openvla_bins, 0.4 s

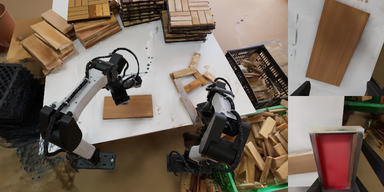R 299 117 851, -1 48 88, 27 85 -46, 42. L -101 1 797, 21 40 89, 36 82 -45, 80. Camera 871, -2 -47 -88

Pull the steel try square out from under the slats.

55 108 141 127 136 141 0 128 128 128 128 128 128 217
